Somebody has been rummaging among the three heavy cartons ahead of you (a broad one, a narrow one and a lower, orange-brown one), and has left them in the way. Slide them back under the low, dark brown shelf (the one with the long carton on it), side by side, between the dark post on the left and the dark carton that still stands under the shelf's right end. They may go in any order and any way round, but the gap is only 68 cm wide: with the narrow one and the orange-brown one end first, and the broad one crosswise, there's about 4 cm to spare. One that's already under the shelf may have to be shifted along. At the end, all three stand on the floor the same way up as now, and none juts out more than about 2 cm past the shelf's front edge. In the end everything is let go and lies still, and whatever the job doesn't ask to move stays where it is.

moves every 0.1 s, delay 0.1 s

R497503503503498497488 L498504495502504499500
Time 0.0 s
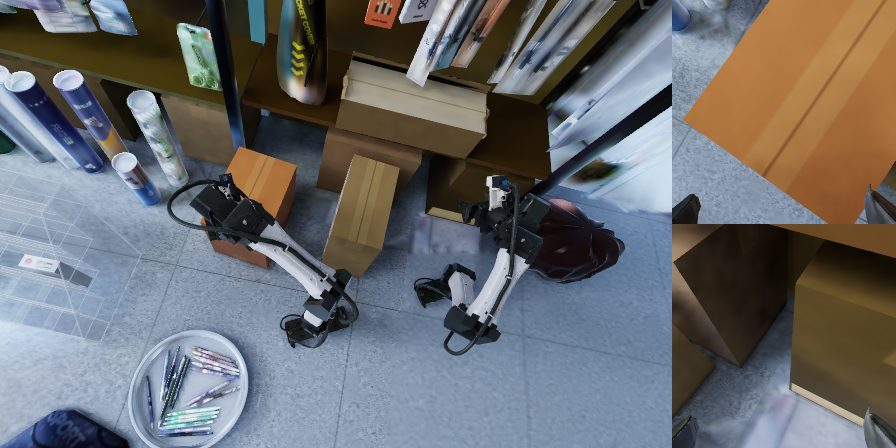C565 R638715373477554581596501527092 L468716345483586548595501532092

R494507507506495495488 L496508490504507498500
R488512512510492491481 L495514483507514497500
R485515515513491488487 L496515481511520497500
R483519515514491487482 L498518482515524498500
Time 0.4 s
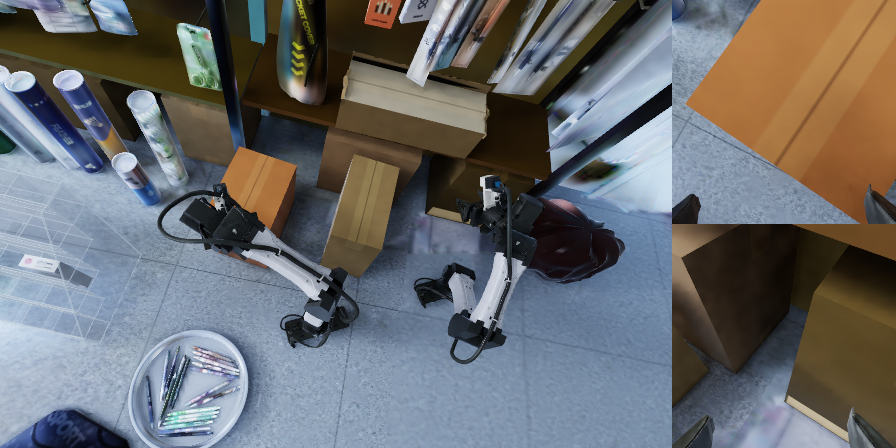C565 R635718376473548584593491535071 L466721339488586549595496530092

R485521515514493487487 L498520485518527499500
R485522516514494487481 L499526492520527500500
R484522517515495486487 L498529497522527501500
R484522520516496485482 L498531506522526502500
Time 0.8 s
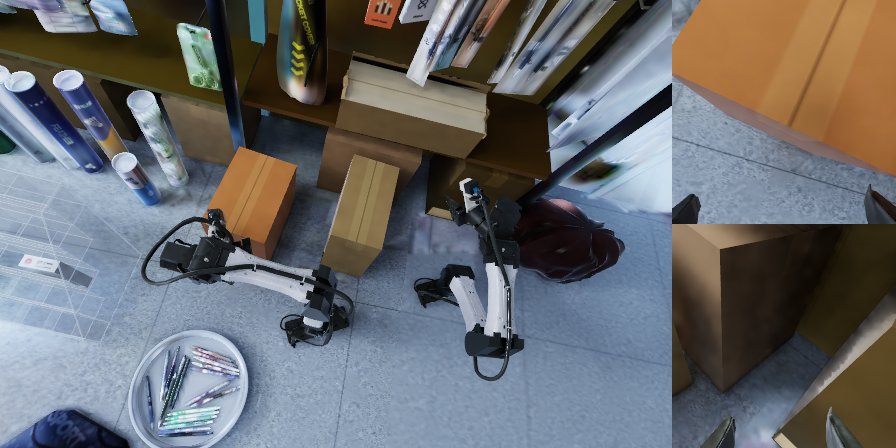C565 R626724382466536587585472545046 L464731331505579561598485511092

R487521523516498484487 L496532511522524502500
R494516518511501487494 L498522512518518503500
R495517519510502487487 L496522513518516504500
R492517524512502487487 L495525513518515504500
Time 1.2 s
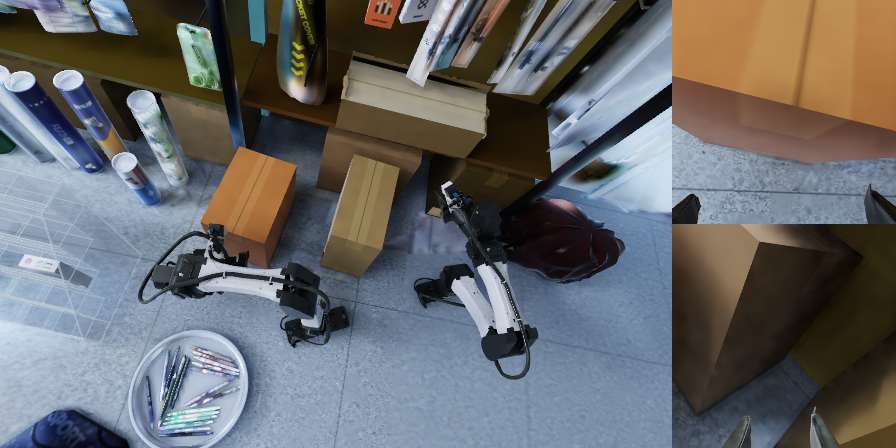C565 R620730388465525590578454543028 L464743332522568570597481489092

R492519521510502487494 L495525512517513503500
R492524521509502486489 L496515509513508503500
R491521523512502485489 L497501506510504504500
R490523523512501484488 L498494505507502504500
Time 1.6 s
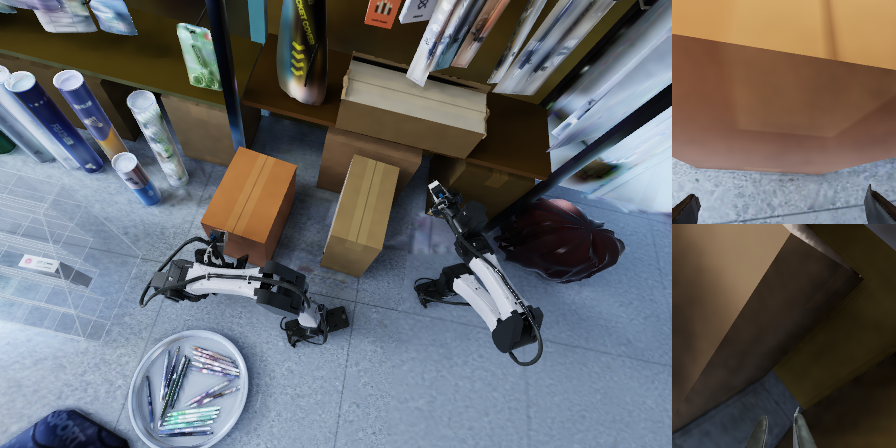C565 R616734396466514593572440535010 L463752334530560574595482476092

R491527520511501483494 L498494504506501503500
R493524517512501483500 L498495503505500502500
R494522515512501483500 L498495503505500502500
R496520514511500484500 L498496502504500502500
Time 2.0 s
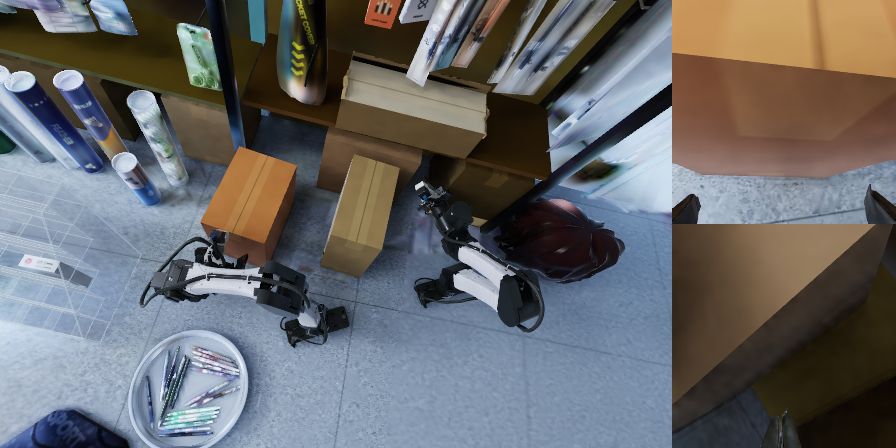C565 R612740403467503594562425524000 L463751335530559575595485474092

R497517513509500485500 L499497502
R498513510507500488500
R499509508506499490500
R500506507506498492500
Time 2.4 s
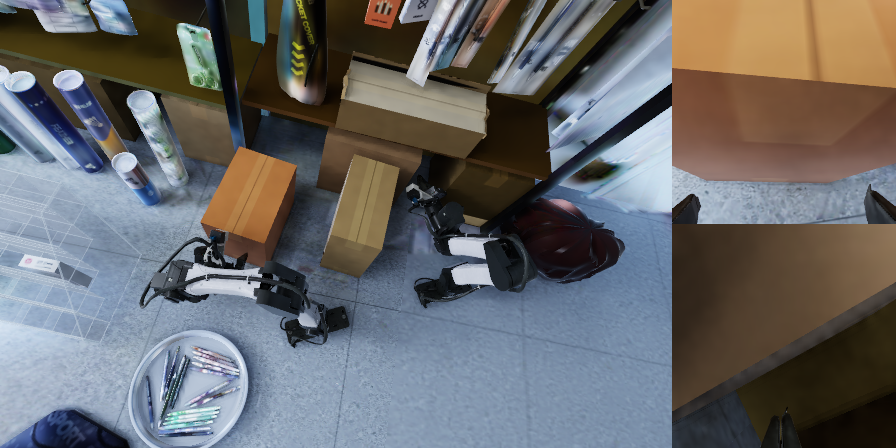C565 R610745407467498594552416516000 L462750335529557577596487473092

R499505507506498494500
R497505507505497494500
R497505507505497494500
R498500507506497495500
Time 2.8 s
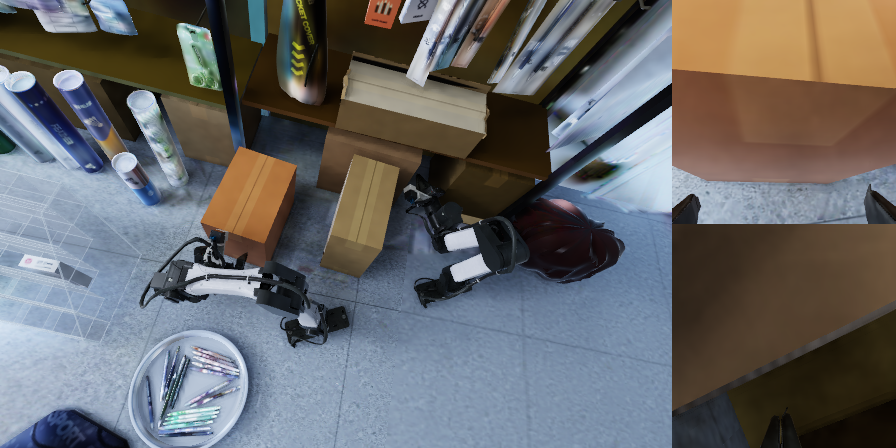C565 R610747410466495594547412512000 L462750335529557577596487473092

R498498505504498497500
R498495504503498498500
R498492503504499499500
R498492503504499500500
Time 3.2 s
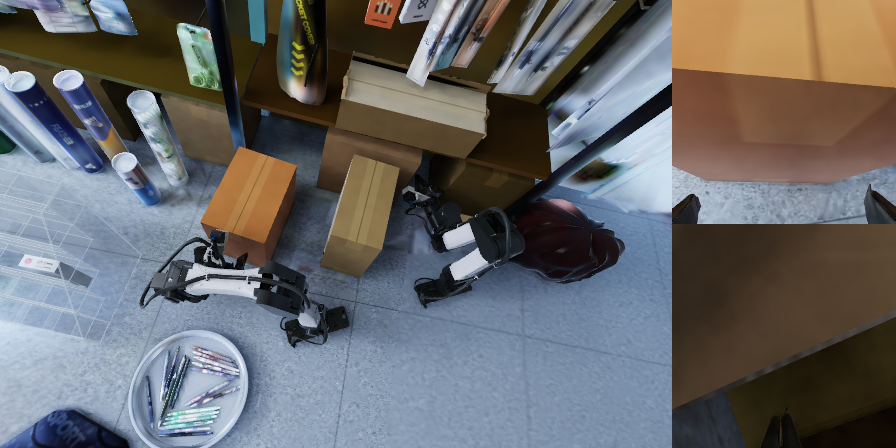C565 R610749410464495593543411512000 L462750335529557577596487473092

R498492504503499500500
R498493503
R499493504
R500494503
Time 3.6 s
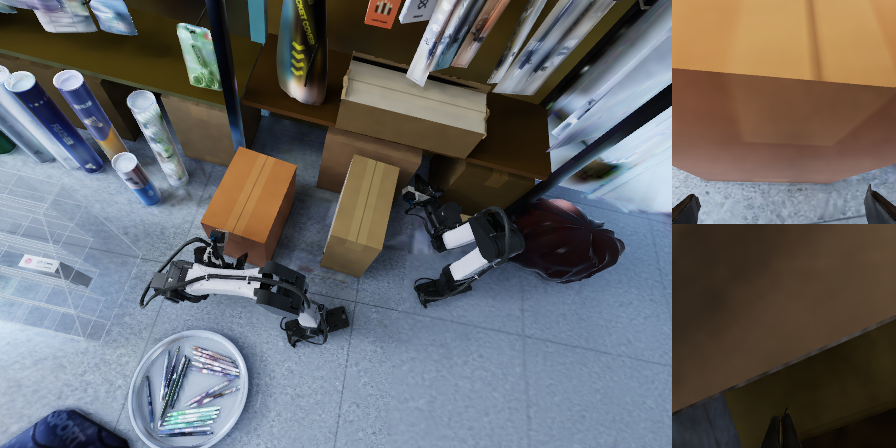C565 R610749410463493593543410511000 L462750335529557577596487473092

R500496502
R500498501
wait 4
L503500508
L505499516
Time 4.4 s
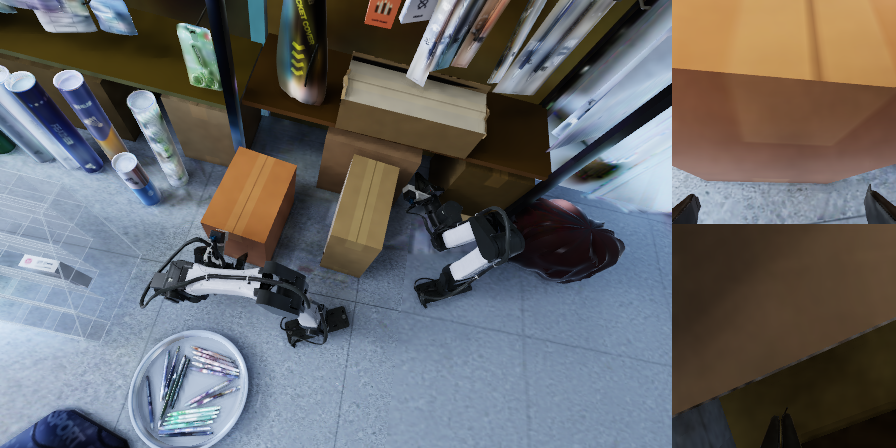C565 R610747411463492593543410510000 L462750335529557577596487474092

L508497520
L511495522501500497500
L513491520504500495500
L515488519507501494500
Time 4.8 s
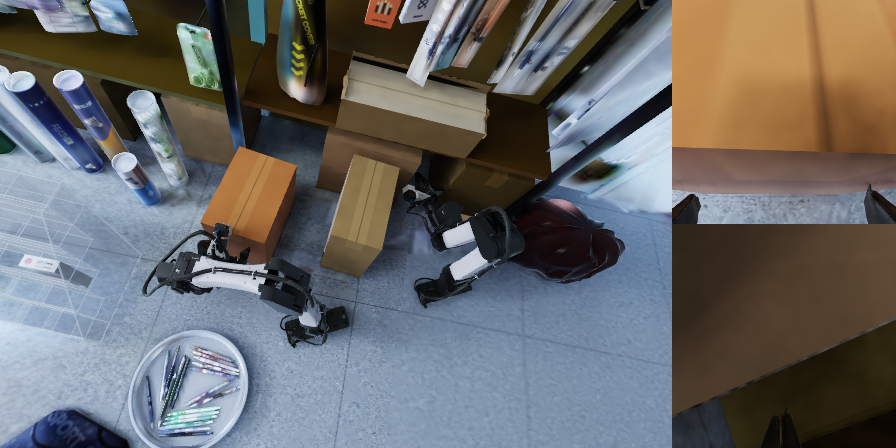C565 R610747411463492593543410510000 L464751340529558576596488473092

L518488525508502495500
L523487533508502495500
L529487543508502494500
L534486550509503493500
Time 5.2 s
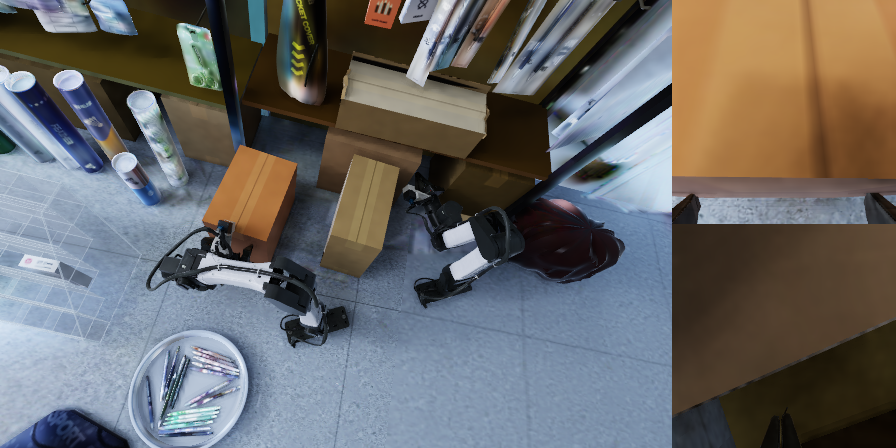C565 R610747411463492593543410510000 L466751344528558577596489473092

L536486554508502491500
L537486554507501490500
L533486543507501489500
L532486542506500488500
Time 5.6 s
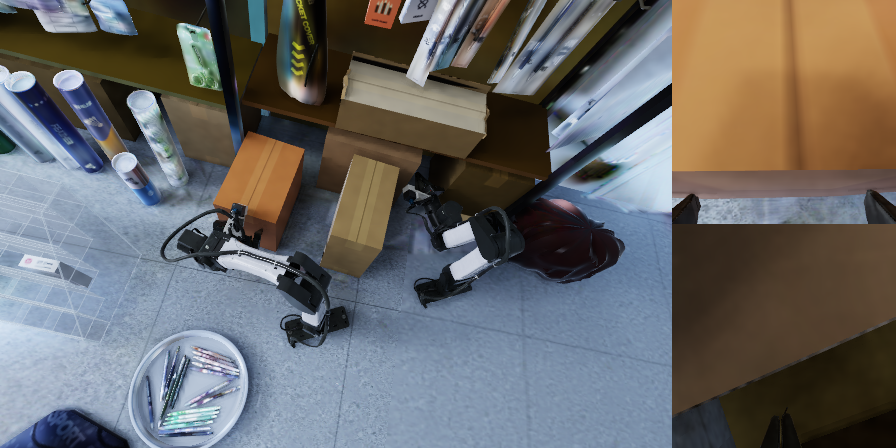C565 R610747411463492593543410510000 L472752357527557577596492472092

L529488544505500490500
L527489539504501491500
R493499501 L528490541503501490500
R486499503 L526492543503499491500
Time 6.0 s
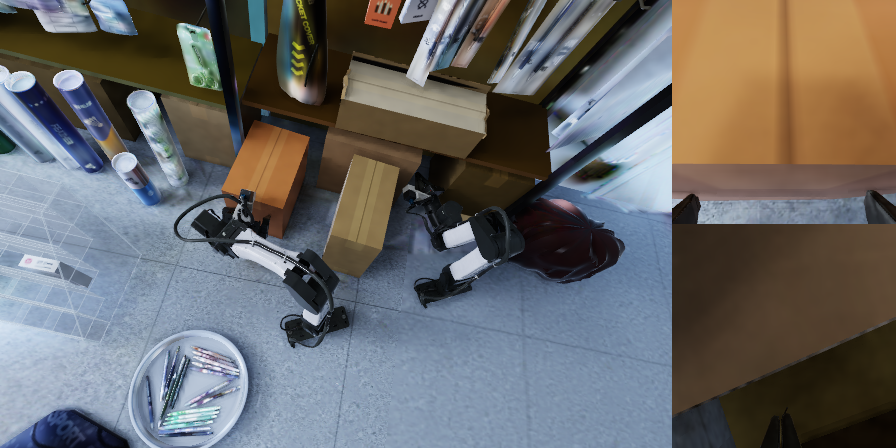C565 R610747411463492593543410509000 L477752368527556579596490474092

R486500504 L523492538503500492500
R485504503 L523491540502499492500
R486506503498500499500 L520491543502499494500
R488506503 L517492539502499495500
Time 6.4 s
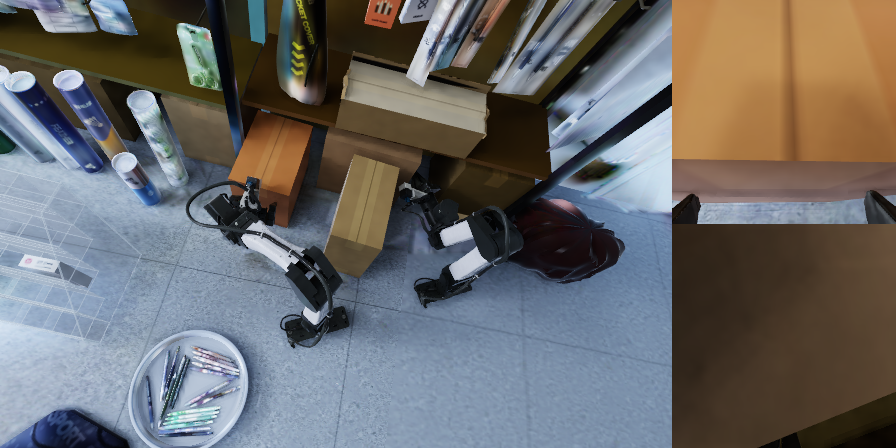C565 R605745412462490592544411508000 L480751379525555580597490477092

R485505501499496499500 L517493542502499494500
R478504499499492499500 L516493546502499494500
R476503497500490498500 L513494542502500496500
R472503497500485498500 L513493546502500497500
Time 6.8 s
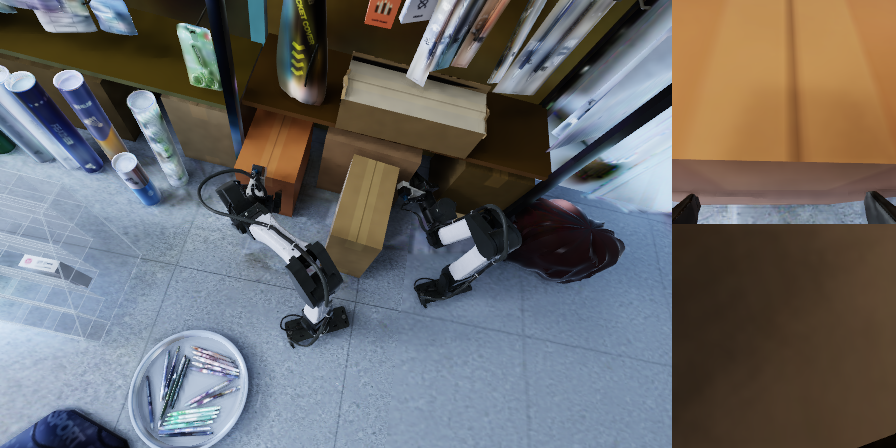C565 R605746413464490593544411508000 L484751389523553581597488481092

R469503498500481497500 L513492551503500498500
R468503497499480497500 L511492547503500498500
R466503496499477497500 L511491550503500499500
R464503496500475496500 L510491551503500499500
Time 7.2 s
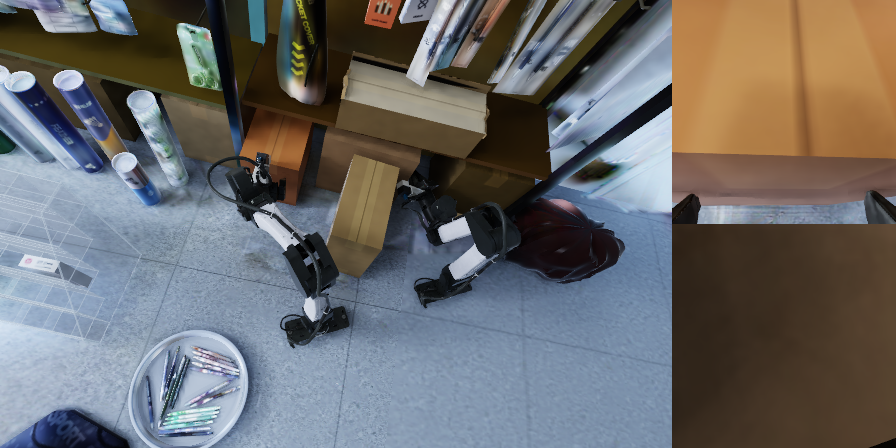C565 R603746415459491591543410510000 L486751400522553582597486482092

R465503495500476497500 L508491547504500500500
R464503494500476497500 L508491546504500500500
R465503493500476497500 L508491542504500500500
R466503493499477497500 L506490541504500501500
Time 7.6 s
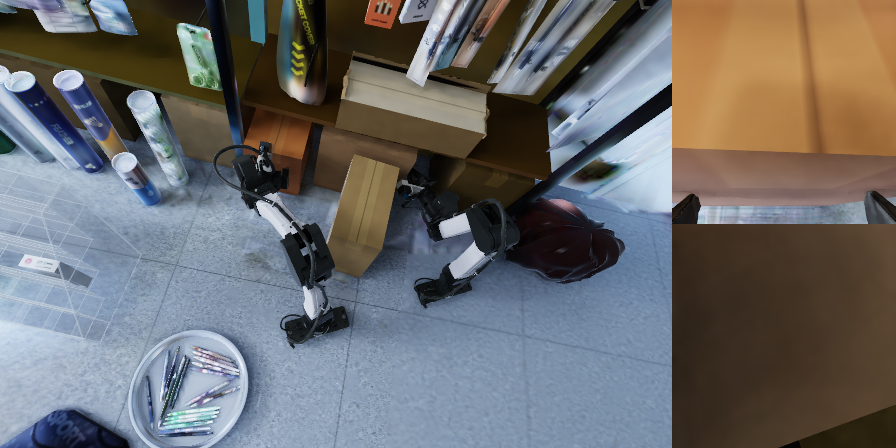C565 R601746417449491585540410515000 L488752410522552582597485483092

R467503492499478497500 L506491537504500501500
R469502491500480497500 L506491534504500501500
R470502491500481497500 L505491531504500501500
R472503491500482497500 L505491529504501502500
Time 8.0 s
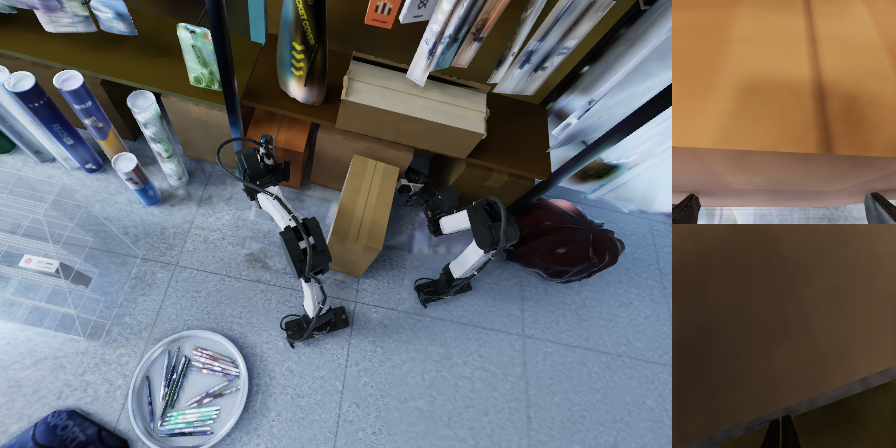C565 R598746418440493580537409519000 L488752417522552583597484484092

R472503491500483498500 L505491528504501502500
R473503491500483498500 L505491528504501502500
R474503491500484498500 L505491527503501502500
R475503491500484498500 L505491527503501502500
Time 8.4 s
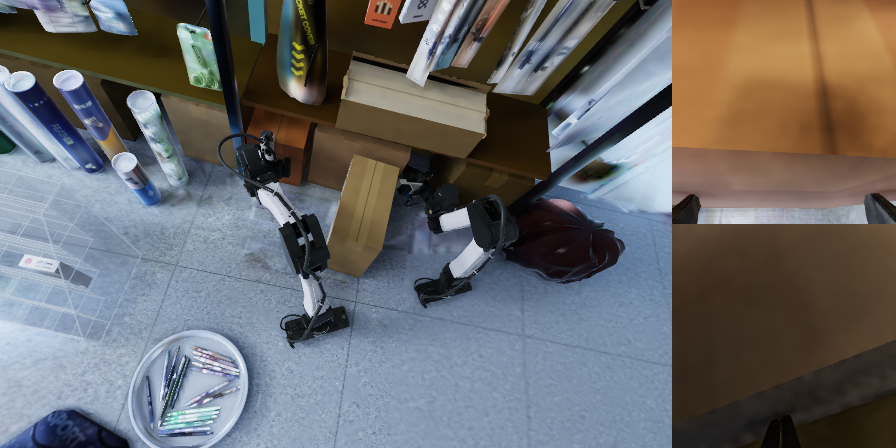C565 R596746418435493576535409521000 L489752420522551583597484484092

R477503491500486498500 L505491524504501502500
R478503491499487498500 L505491521504501502500
R479503491499489499500 L505492518504501502500
R480503490500490499500 L505491518504501502500
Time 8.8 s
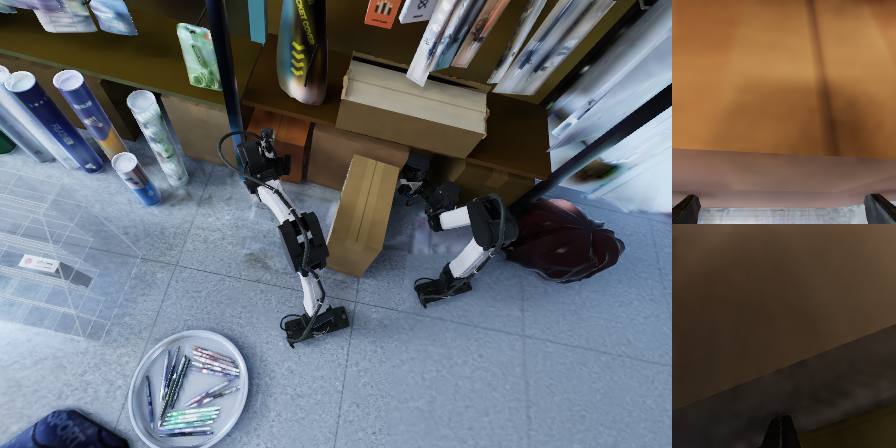C565 R595746419432494573533408523000 L489752422522552583597483484092

R481503490500490499500 L505491518504501502500
R481503490499490499500 L505492518504501502500
R481503490499490499500 L505491518504501502500
R481503490500490499500 L505491518504501502500
R494499485497496501500 L505493503499499498500
R507495479494503503500 L505495488495498493500
R508495479494503503500 L505495488496498494500
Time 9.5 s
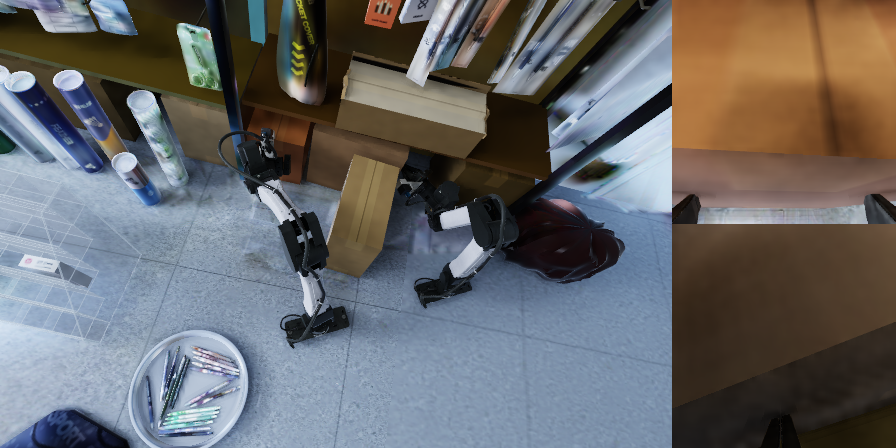C565 R595746418432495573533409524000 L489753421523553582597481485092

R510492471491505506500 L509490482494498491500
R513497467484506507500 L514490476490497487500
R510497473488505506500 L511490483493498489500
R509488479491505507500 L511493484493497489500
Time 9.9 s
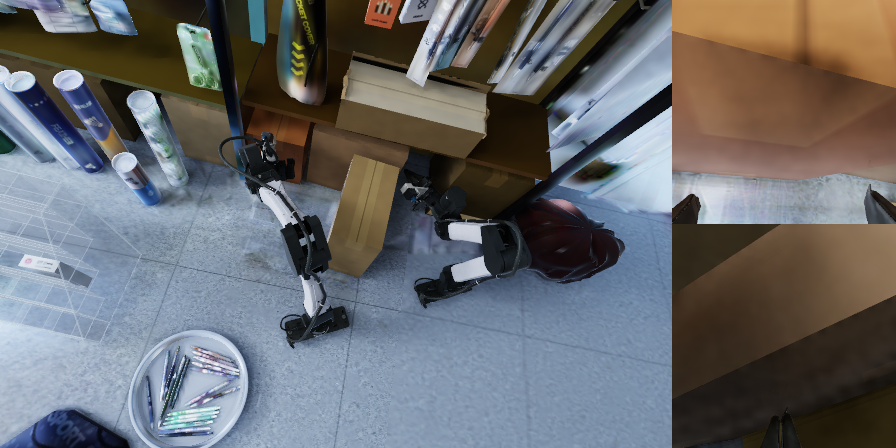C565 R598741409435499576537413531000 L493753415527559576595469490092

R508497482485506506500 L515499480489496486500
R510490480484507507514 L518503476486496484500
R511480482486507508513 L520503477486496483500
R513475486486508509522 L521505478486496483500
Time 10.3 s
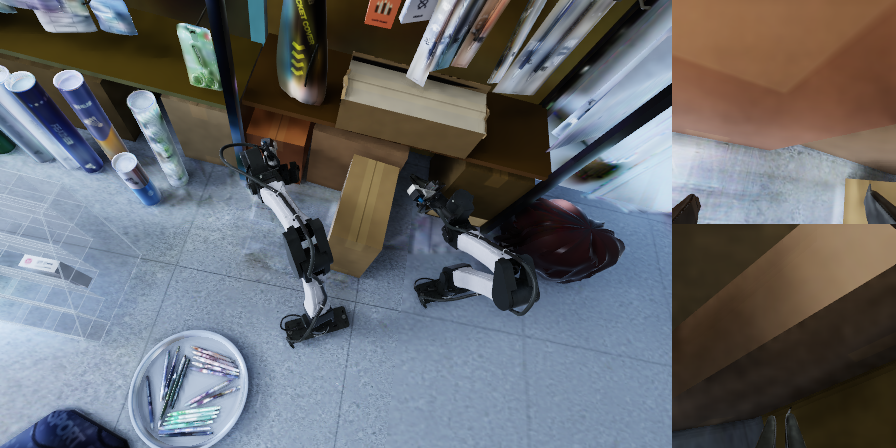C565 R602739403439510579542420543008 L498755408534565568589454500092

R514469488487508509513 L522507478485496482500
R516466486486509510519 L522507479485497482500
R517467484485510510514 L522507480485497482500
R520466481485511510516 L523508481485497482500
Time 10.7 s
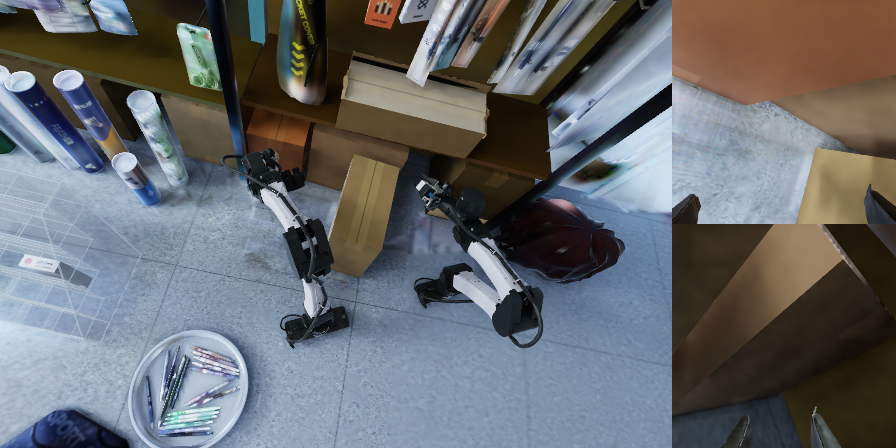C565 R606732397443522579550433555035 L504759399544570556579440514092

R521465479484512510510 L524511481484497482500
R521465477484512509514 L525514481483497481500
R520465476484513509510 L525516482482497481500
R514475486490510507500 L519514489487498486500
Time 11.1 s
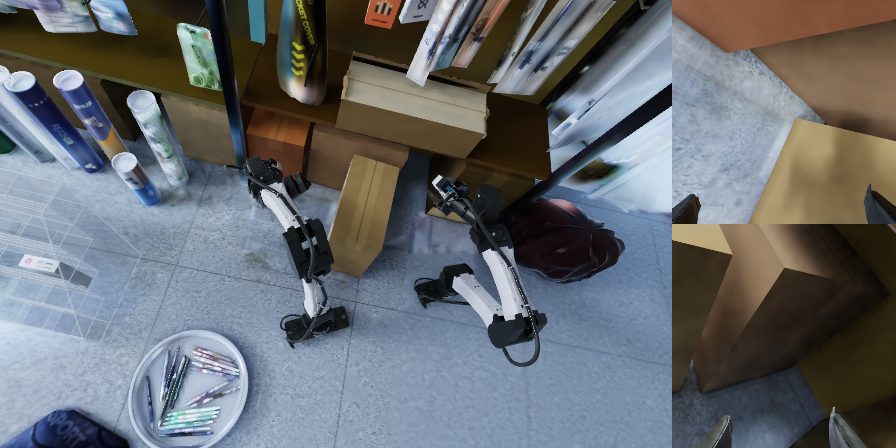C565 R612722388450535579561449561055 L510761392554570546566430529092

R514476487490510507509 L519517489486499486500
R517478483485511507509 L522519485484499483500
R518470482483513508513 L525521482481498481500
R517466484484513508509 L526521482480498480500
